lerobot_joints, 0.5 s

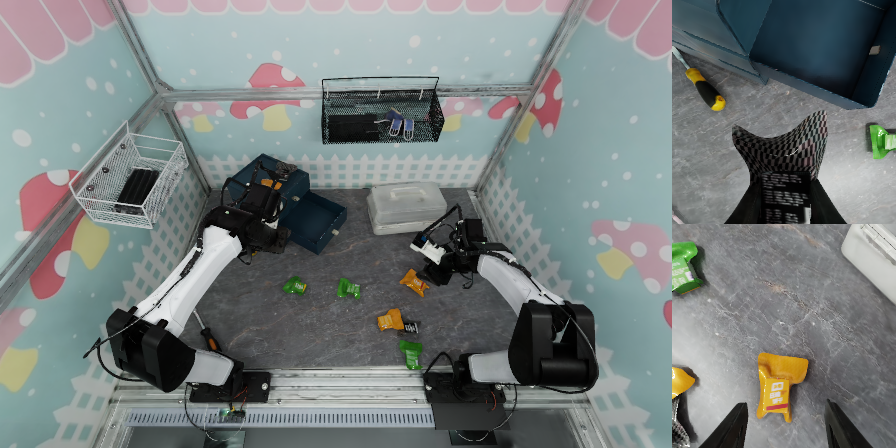R joints -2 79 51 -39 -27 -52, 303 -237 105, 34 44 -83, 82 -57 4, 56. L joints -22 81 80 -62 -6 -10, 316 198 217, 45 -7 -89, -17 -99 0, 30. Camera -136 30 859, 63 0 -78, 0 -100 0
{"right_j1.pos": -1.7, "right_j2.pos": 79.1, "right_j3.pos": 50.7, "right_j4.pos": -39.4, "right_j5.pos": -27.4, "right_j6.pos": -52.5, "right_grip.pos": 61, "left_j1.pos": -22.0, "left_j2.pos": 80.6, "left_j3.pos": 79.7, "left_j4.pos": -62.2, "left_j5.pos": -5.6, "left_j6.pos": -9.8, "left_grip.pos": 32}

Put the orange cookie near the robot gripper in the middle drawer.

{"right_j1.pos": -3.8, "right_j2.pos": 80.3, "right_j3.pos": 50.0, "right_j4.pos": -43.7, "right_j5.pos": -25.8, "right_j6.pos": -55.7, "right_grip.pos": 61, "left_j1.pos": -22.0, "left_j2.pos": 80.6, "left_j3.pos": 79.7, "left_j4.pos": -62.2, "left_j5.pos": -5.6, "left_j6.pos": -9.8, "left_grip.pos": 0}
